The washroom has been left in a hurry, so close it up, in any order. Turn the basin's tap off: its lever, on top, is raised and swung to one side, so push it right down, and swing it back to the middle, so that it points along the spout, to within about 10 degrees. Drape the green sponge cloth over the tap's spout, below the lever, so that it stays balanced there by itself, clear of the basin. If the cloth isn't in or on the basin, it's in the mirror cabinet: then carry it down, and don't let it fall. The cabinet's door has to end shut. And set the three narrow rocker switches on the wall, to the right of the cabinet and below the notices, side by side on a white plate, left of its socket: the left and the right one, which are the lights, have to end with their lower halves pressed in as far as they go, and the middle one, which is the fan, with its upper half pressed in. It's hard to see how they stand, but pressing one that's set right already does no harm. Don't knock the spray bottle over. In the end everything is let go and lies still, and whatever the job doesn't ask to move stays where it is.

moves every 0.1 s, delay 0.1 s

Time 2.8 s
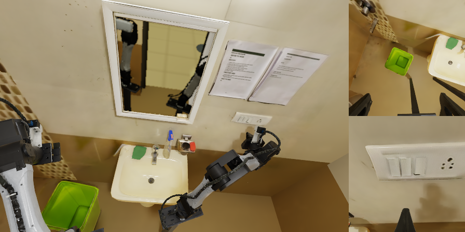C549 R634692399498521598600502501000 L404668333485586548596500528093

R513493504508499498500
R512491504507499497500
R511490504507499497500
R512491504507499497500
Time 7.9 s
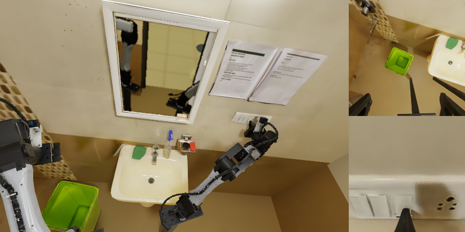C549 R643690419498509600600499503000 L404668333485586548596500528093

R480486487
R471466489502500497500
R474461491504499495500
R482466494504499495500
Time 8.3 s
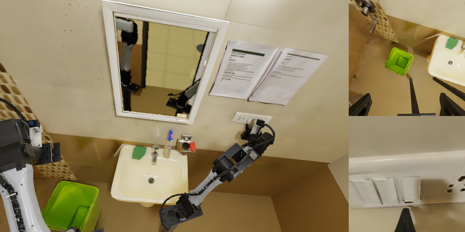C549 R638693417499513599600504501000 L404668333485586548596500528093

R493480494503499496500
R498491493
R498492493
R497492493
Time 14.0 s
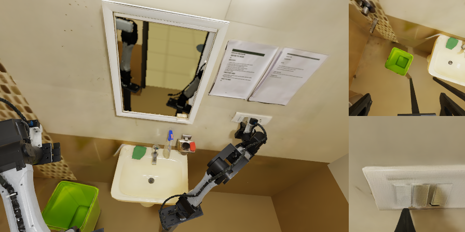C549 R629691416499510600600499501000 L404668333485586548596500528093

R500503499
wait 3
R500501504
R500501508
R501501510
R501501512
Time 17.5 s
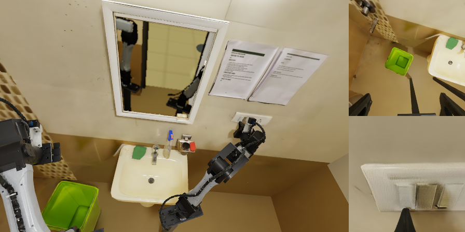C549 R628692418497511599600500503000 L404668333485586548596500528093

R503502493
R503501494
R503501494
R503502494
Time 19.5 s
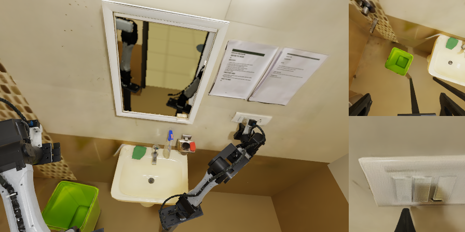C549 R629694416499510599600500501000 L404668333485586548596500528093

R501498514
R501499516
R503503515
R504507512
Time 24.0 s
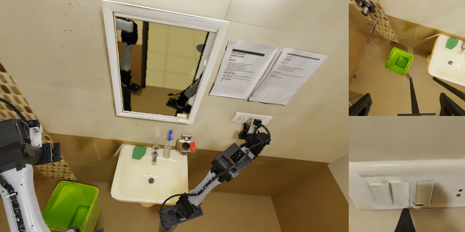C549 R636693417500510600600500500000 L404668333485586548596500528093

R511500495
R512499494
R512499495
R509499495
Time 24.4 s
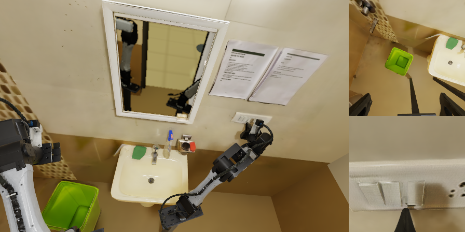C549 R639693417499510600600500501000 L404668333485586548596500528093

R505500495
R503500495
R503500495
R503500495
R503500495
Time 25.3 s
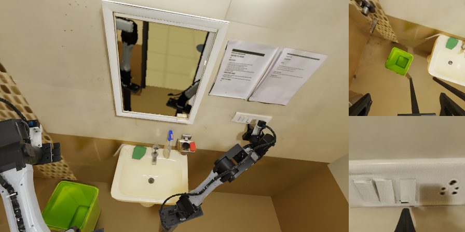C549 R641693416498510600600500502000 L404668333485586548596500528093

hold
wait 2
R500501504
R500501507
R500501510
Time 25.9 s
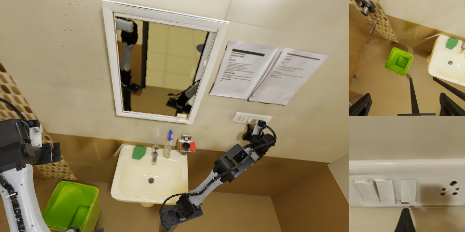C549 R641693416498510600600500502000 L404668333485586548596500528093

R500501511
R499500509
R497502510
R498505509
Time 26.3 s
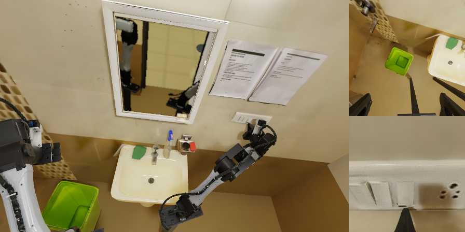C549 R642693418497509600600499503000 L404668333485586548596500528093

R498504508
R499505508
R499503509
R499501508
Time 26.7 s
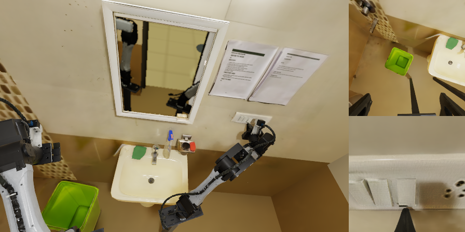C549 R641695419497510599600501503000 L404668333485586548596500528093

R499499507
R499497506
R499496505
R499496504
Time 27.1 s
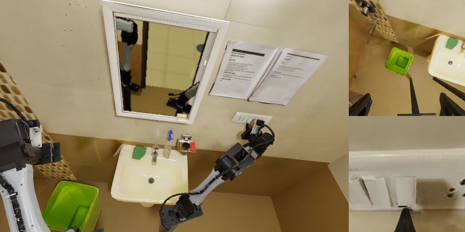C549 R641696420497511599600501503000 L404668333485586548596500528093

R499497503
R499497503
R500497502
R500498502
R500498502
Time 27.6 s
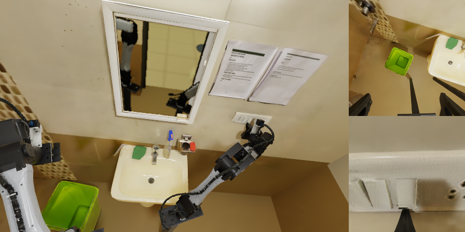C549 R641696420497511599600501503000 L404668333485586548596500528093

R500498502
R500498502
R500498502
R500498502
R500498502
R499498496
R499498491
R499498487
R498499484
R498498484
R498490485
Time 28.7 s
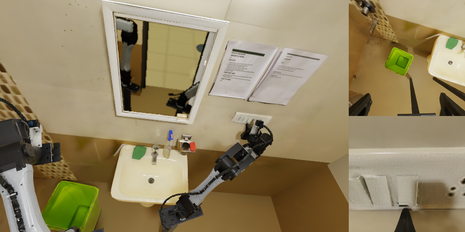C549 R641697420498510600600500502000 L404668333485586548596500528093

R499481486
R499481486
R499482486
R500486487
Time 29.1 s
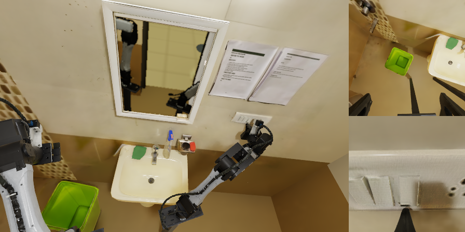C549 R641696419498509600600499502000 L404668333485586548596500528093

R500490487
R500491487
R500490487
R500491489
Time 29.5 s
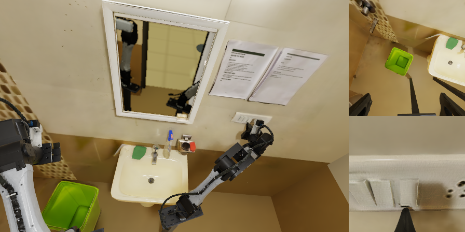C549 R641694418499509600600499501000 L404668333485586548596500528093

R497496493
R496504498
R496508500
R498507501
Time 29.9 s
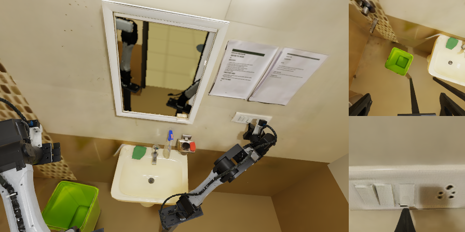C549 R641691416499509600600499501000 L404668333485586548596500528093

R499504501
R500502501
R500502501
R500502501
R500502501
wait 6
R501501505
R501501508
R502501510
R503501512
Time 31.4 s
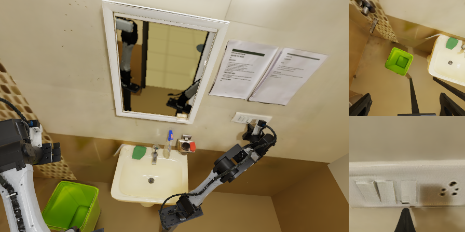C549 R641692416498510599600500502000 L404668333485586548596500528093

R503500514
R504498515
R504497513
R504498510
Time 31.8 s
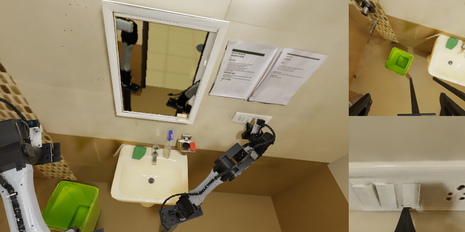C549 R640693419497510599600500503000 L404668333485586548596500528093

R504499507
R504499506
R504499506
R504499506
R504499506
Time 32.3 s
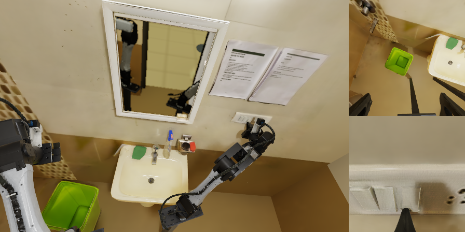C549 R641693419497510599600499503000 L404668333485586548596500528093

R502499504
R502499504
R502499504
R502499504
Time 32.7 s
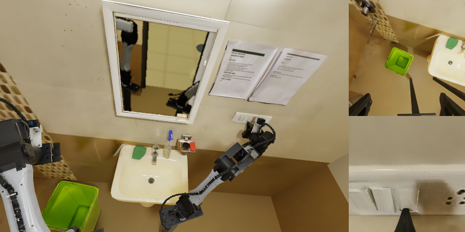C549 R641693420497510599600500503000 L404668333485586548596500528093

R502499504
R502499504
R502499504
R502499504
R502499504
R502499504
R498499490
R494500475
R492500470
R483497465499501499514
R477488463500500496506
R473485467500499494500
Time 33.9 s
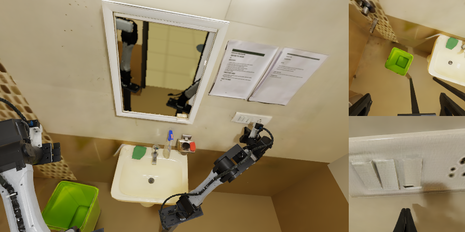C549 R638699413499514599600505501005 L404668333485586548596500528093

R467490472499498494500
R463498475498498496505
R458506475496498497505
R467504481497499498500
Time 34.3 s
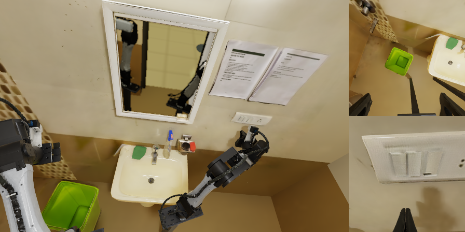C549 R628699405499517599600502501003 L404668333485586548596500528093

R468504483496499497505
R464506483495499498505
R457511479494499499500
R465507483496499499500
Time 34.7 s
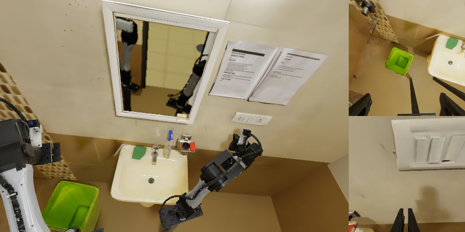C549 R618702400499521598600502501008 L404668333485586548596500528093

R466508483496500498500
R465511482495500499500
R458515479493500499500
R467510483495500499500
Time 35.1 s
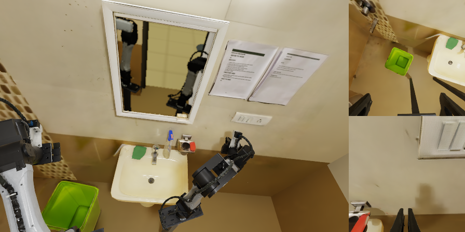C549 R607705396498526597600501501008 L404668333485586548596500528093

R468511483495500499506
R466514482494500500506
R458519479493500501500
R467514482495500500500
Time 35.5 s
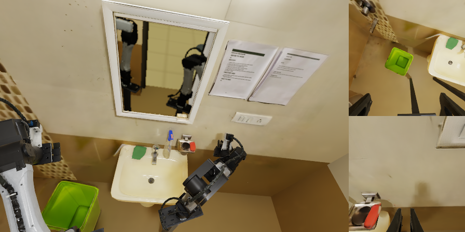C549 R597708392498531595600501502013 L404668333485586548596500528093

R468515483494500500500
R467518483494501500500
R459521482493500501500
R469517484494501501500
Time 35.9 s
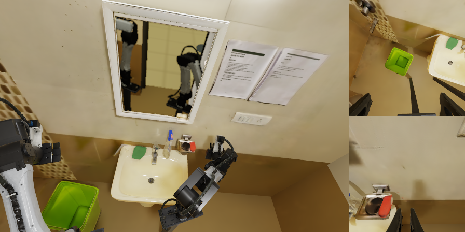C549 R586712388497536593600500503013 L404668333485586548596500528093

R471518486494502501509
R469521487493503502509
R460526485492502502505
R472521487494503502500
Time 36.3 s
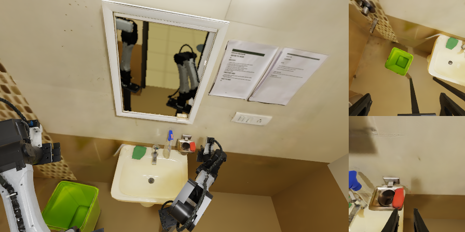C549 R574716385496541591600498505022 L404668333485586548596500528093

R476521488494504502506
R474523489493505502506
R464526489493504502500
R475521489494504502500
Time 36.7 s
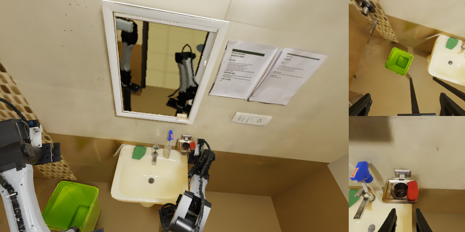C549 R563721384495546589600499507028 L404668333485586548596500528093

R480521491494506502507
R480522493494507501507
R468525493494505501500
R479521493495506501500
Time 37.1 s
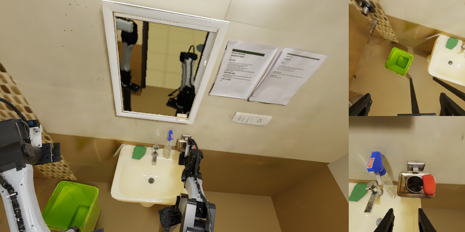C549 R551727382493552585600499509034 L404668333485586548596500528093

R484518496497509501506
R483516500499509501506
R473519500498507501500
R485512500500507501500
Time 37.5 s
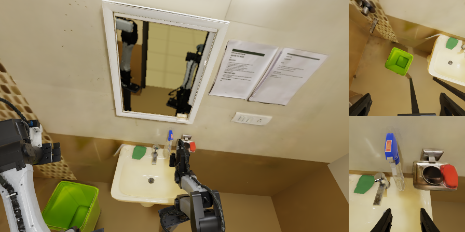C549 R540735381493560580600499509040 L404668333485586548596500528093

R486507504502508502507
R482506509503508502507
R472511510501505502500
R470511514501506503507
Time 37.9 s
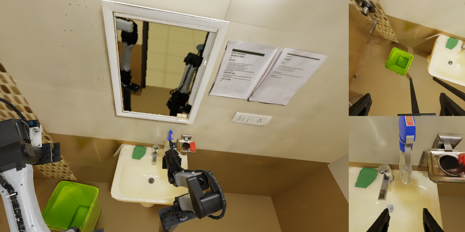C549 R532743380496565576600497508046 L404668333485586548596500528093

R473508516503507504507
R475508516503507504500
R485503511503506504500
R488501510503506504507
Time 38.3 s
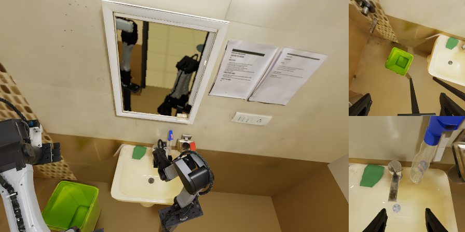C549 R521749383497568573600497507053 L404668333485586548596500528093

R490501508502505503507
R489505507501504502500
R491505505501503502500
R494504504501503502500
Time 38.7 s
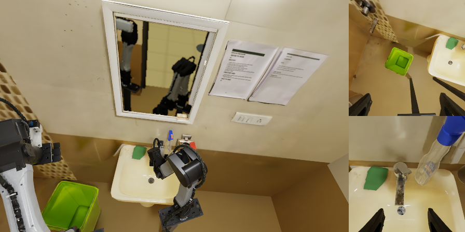C549 R517751385497568573600499505059 L404668333485586548596500528093

R495502504501503501500
R495501504501503501500
R496501503
R498503502
